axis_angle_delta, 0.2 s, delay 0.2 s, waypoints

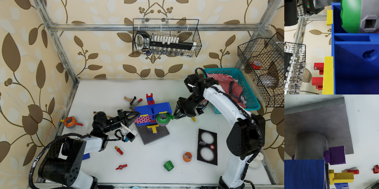R 328 -108 166, -10 49 -86, -98 -18 2, 16. L 316 93 201, 43 -90 0, 0 0 -100, 3. Camera -120 54 893, 63 2 -78, 1 -100 -2

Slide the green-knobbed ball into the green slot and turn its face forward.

right position: 0.6 0.2 0.0; rotation: 0.49 -0.87 0.02 1.6; gripper: 0.0
left position: -0.1 0.0 0.0; rotation: -0.11 -0.97 0.21 0.5; gripper: 0.0
